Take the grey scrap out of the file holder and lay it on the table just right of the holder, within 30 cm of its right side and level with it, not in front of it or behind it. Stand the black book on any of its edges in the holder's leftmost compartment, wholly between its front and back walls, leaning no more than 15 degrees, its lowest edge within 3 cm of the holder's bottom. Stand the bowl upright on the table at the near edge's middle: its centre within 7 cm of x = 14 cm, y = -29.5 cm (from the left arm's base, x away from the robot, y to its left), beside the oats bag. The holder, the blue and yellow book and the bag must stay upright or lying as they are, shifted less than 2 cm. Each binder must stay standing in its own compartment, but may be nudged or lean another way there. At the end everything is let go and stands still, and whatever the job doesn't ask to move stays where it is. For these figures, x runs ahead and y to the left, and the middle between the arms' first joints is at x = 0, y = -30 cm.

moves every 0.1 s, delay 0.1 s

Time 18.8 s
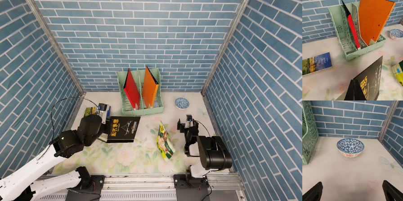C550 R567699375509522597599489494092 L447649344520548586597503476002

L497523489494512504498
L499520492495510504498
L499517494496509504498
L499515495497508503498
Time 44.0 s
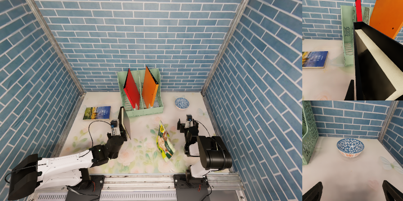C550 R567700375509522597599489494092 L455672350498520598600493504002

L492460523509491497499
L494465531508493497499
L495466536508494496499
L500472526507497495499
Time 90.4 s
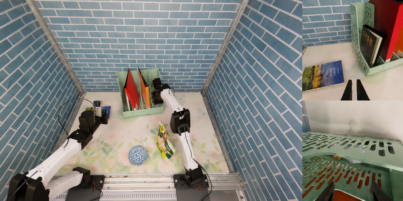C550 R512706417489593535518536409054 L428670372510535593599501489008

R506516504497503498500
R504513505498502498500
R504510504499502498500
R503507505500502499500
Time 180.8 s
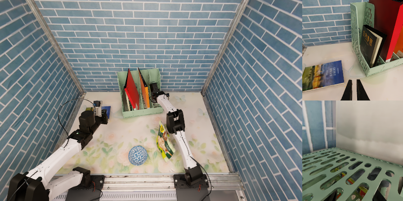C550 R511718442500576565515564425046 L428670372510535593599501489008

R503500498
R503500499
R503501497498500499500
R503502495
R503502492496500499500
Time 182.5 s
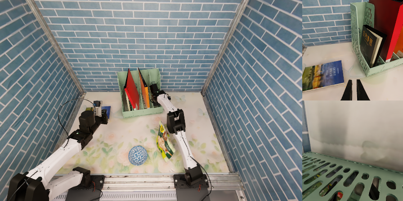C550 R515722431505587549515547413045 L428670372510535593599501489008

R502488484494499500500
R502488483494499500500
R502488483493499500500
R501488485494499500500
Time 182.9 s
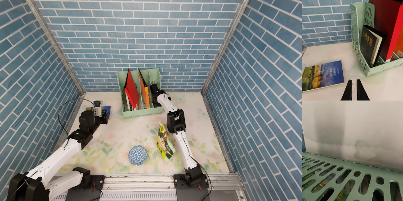C550 R516723428506589545516543411045 L428670372510535593599501489008

R501488487495499500500
R500487490497499500500
R500487492
R500487492
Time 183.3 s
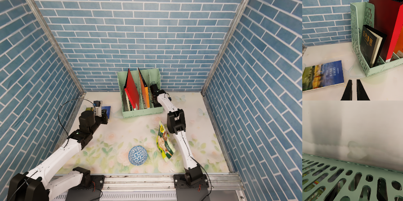C550 R516723426506591541516540410045 L428670372510535593599501489008

R500487492
R500487492
R500487492
R499487495
R498487500
R498487501
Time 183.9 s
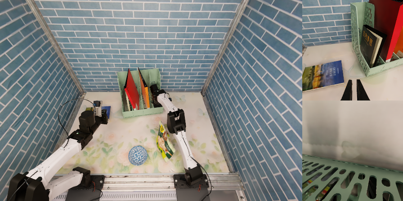C550 R517723423507592538516536408045 L428670372510535593599501489008

R498487502
R498488504503499501500
R498490505503499501500
R498493506503499501500
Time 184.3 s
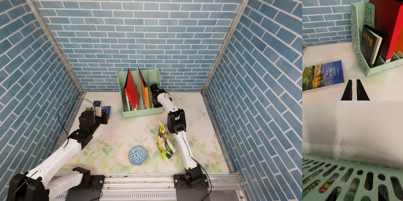C550 R517721422507593537517535408045 L428670372510535593599501489008

R498495507503499501500
R498495507503499501500
R498495507503500501500
R498497506503500501500
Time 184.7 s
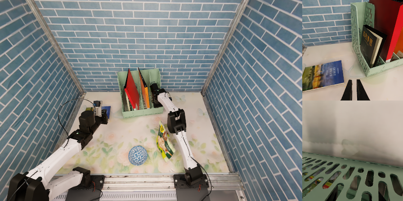C550 R517720422506593537517536408045 L428670372510535593599501489008

R499500505
R500500504
R500500504
R500500504
R500500503
R500500503
R500501503
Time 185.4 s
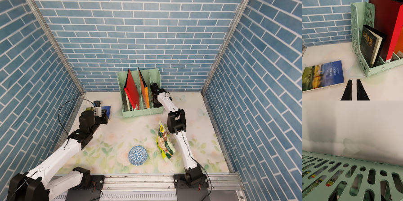C550 R516720423505592538517537408045 L428670372510535593599501489008

R501502500
R503503497
R503504495
R503504495
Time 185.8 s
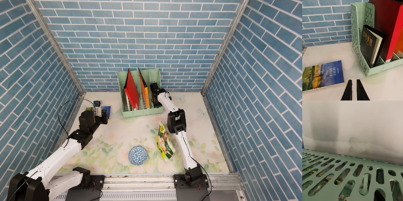C550 R516719424505591540517539410045 L428670372510535593599501489008

R502503495
R502500497
R501499498
hold
R500491505503500500500
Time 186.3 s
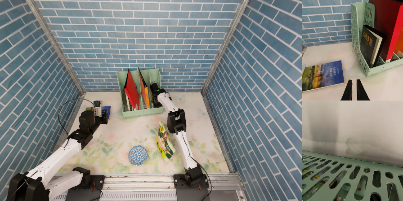C550 R516720424505592539517538409045 L428670372510535593599501489008

R499484511507500501500
R497476520512500502500
R495470526515500503500
R494468535520500504500
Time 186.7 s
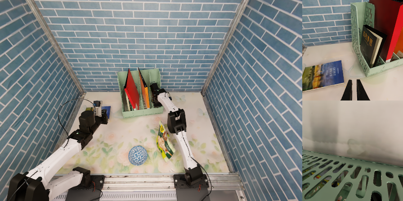C550 R516719424506591541517539410046 L428670372510535593599501489008

R492464543524500505500
R491466546526500505505
R491477542523500504500
R494493534518500503500
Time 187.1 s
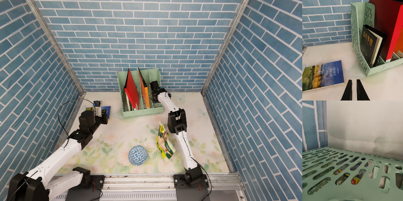C550 R514712434502583556516555418049 L428670372510535593599501489008

R495502529514500503500
R496511522510500502500
R497515518507500502500
R499520513504500501500
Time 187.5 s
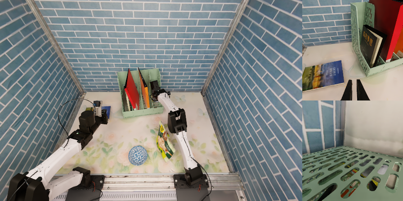C550 R512710441500575567514566426050 L428670372510535593599501489008

R500525509
R500530506
R500532505
R500532504
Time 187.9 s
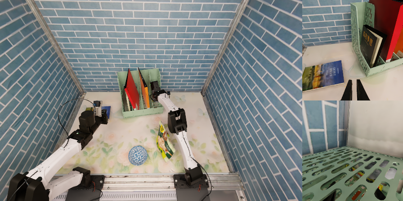C550 R512710442500573569513568428050 L428670372510535593599501489008

R500530505499500500500
R500530505
R500527505
R500525505
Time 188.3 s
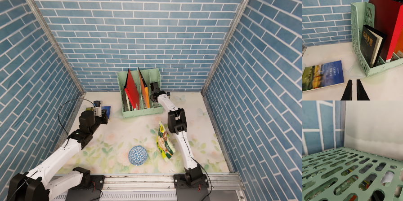C550 R512713442500573568514568428050 L428670372510535593599501489008

R500522505
R500522505
R500522505
R500520504
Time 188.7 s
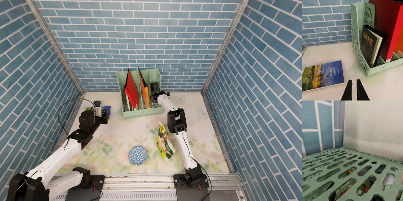C550 R512715442500573568514568428050 L428670372510535593599501489008

R499512502
R499506501
R499506499
R499506498
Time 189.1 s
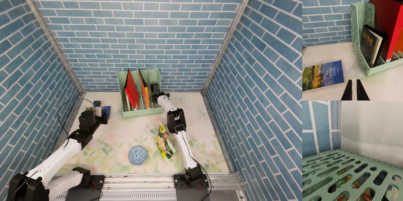C550 R512717444500572569513569428050 L428670372510535593599501489008

R500506497
R500506497
R500506497
R500506497
R500506497
R500506497
R500506497
R500505497
R500505497
R500505497
R500505497
R500508495496499499500
R501511492494499499500
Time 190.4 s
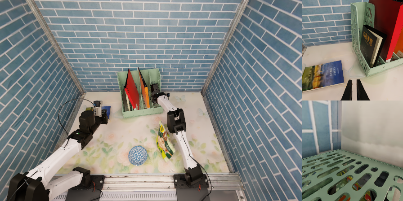C550 R512717444500572570513569429050 L428670372510535593599501489008

R501513489493499499500
R502515487491499499500
R503516483489500498500
R504517479487500497500
R504517475485500497500
R505517474485500497500
R505516472484500497500
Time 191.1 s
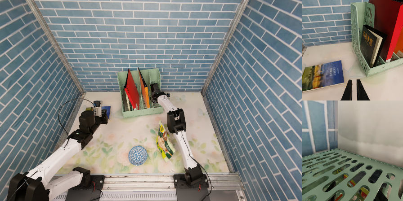C550 R512718442500575566514566426050 L428670372510535593599501489008

R505516470483500497500
R506516467482501496500
R506516466482501496500
R507516465482501496500
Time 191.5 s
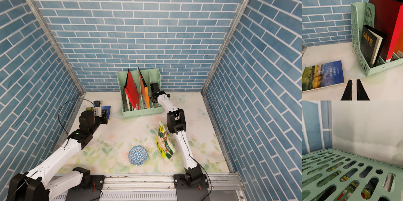C550 R513718439500579562515561422050 L428670372510535593599501489008

R508516464481501496500
R508515463481501496500
R508515461480501496500
R508514463481501496505
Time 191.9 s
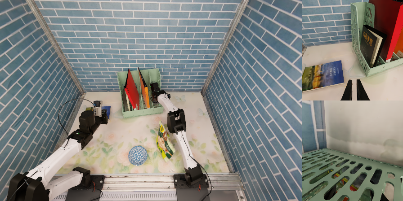C550 R514719436501583556515555418050 L428670372510535593599501489008

R508511466483501496505
R505505476488501497500
R504499481491501498500
R504498482492501498500
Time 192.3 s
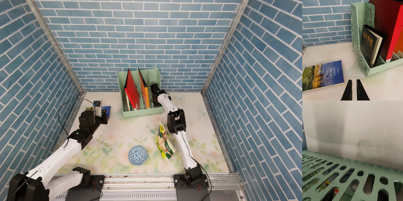C550 R515722428503589545517544412055 L428670372510535593599501489008

R504497484494502498500
R503496485494502498500
R504496485494502498500
R504496485494501498500
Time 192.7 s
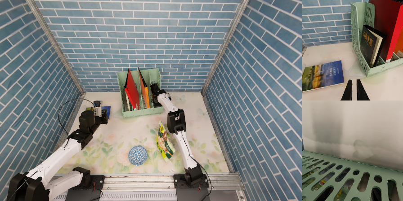C550 R516722427504590543517542411055 L428670372510535593599501489008

R503496487495501498500
R503496488495501498500
R503496488495501498500
R502496490496501499500
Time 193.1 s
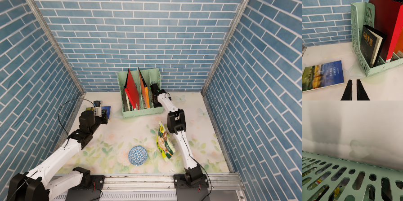C550 R516722425504591540517539410055 L428670372510535593599501489008

R501495496
R500495499
R500494501
R500494502
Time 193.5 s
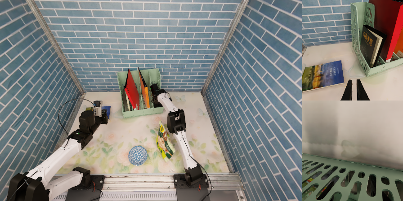C550 R517723423505593537517535408055 L428670372510535593599501489008

R500494502
R500495503
R500495503
R500495503
R500495503
R500495503
R500495503
R499495503
R499495503
R500495503
R500495503
R499496502
R499496502
R500496502
R500496502
R499491503503500500500
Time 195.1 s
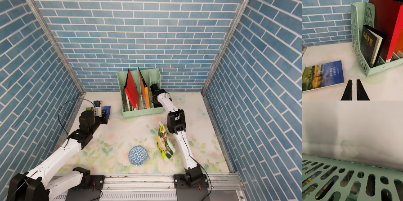C550 R517723423506593536517535408055 L428670372510535593599501489008

R499485504504500500500
R498477508507500501495
R497471512509500502495
R496469519513500502495
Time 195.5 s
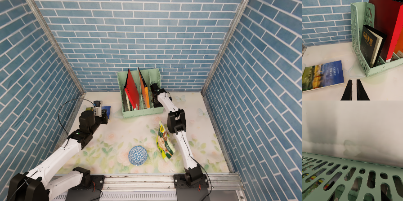C550 R517720423506592538517537409052 L428670372510535593599501489008

R495468527517500503500
R493463538522500504500
R491461545525499505500
R491468547525499505500
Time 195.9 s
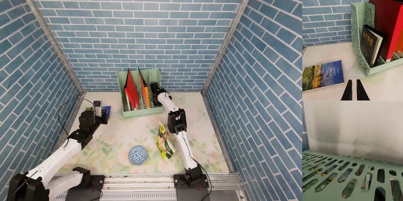C550 R516717427505588546516545412048 L428670372510535593599501489008

R491480544522499504500
R492492537518499503500
R493502532515498502500
R495512525510498501500
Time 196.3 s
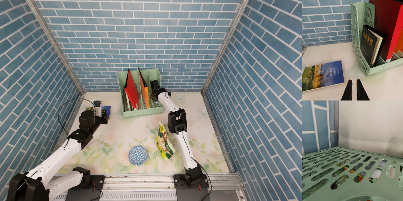C550 R513709438502578563513562423048 L428670372510535593599501489008

R496523518506498500500
R498532512
R499537508
R499538505497498499500
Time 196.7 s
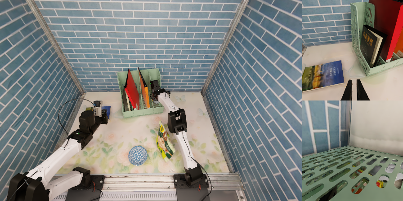C550 R512708442500573569512568428048 L428670372510535593599501489008

R500537503496498499500
R500534502496498499500
R500530500495498499500
R500527497495498499500
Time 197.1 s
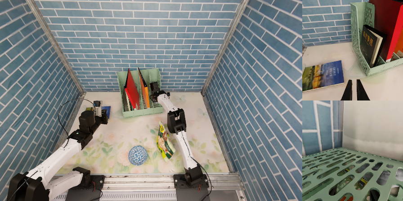C550 R512713442501574567513566426048 L428670372510535593599501489008

R501528495493498499500
R501526494493498499500
R501525492492498499500
R501523492492498499500
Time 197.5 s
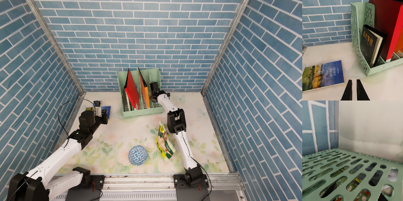C550 R513715440502577564514563424048 L428670372510535593599501489008

R500521492492498500500
R499518492493499500500
R499518492493499500500
R499518491493499501500
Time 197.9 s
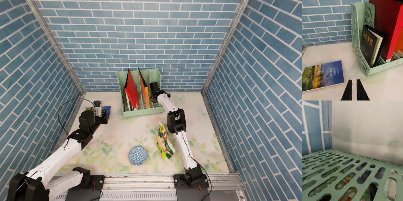C550 R514716437504580560515559421048 L428670372510535593599501489008

R499516491493499501500
R499514491493498501500
R499513491493498501500
R498510491494498501505
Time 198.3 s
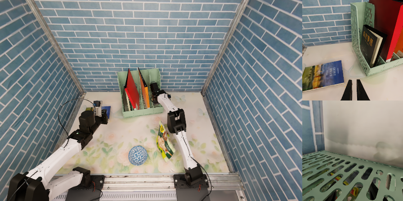C550 R515718434505583555516554417048 L428670372510535593599501489008

R497508491494498502505
R498507491494499502500
R499505491494499502500
R498504491494499502500
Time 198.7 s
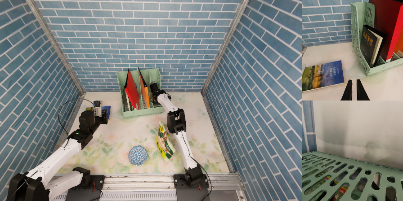C550 R516720431506586550516549414053 L428670372510535593599501489008

R498502491495499502500
R498501491495499502500
R498502491495499502500
R498499491495499502500
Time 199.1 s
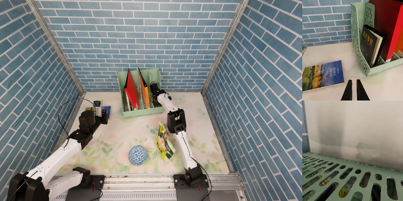C550 R517721428507588546517545412053 L428670372510535593599501489008

R498497491495499502500
R497495492496499502505
R497495493496499502505
R497497494497499502500
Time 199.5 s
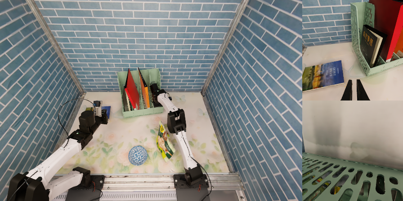C550 R517721426508590542517541410056 L428670372510535593599501489008

R497497495498499503500
R496499497498498503500
R496499497498498503500
R496498499499499503500
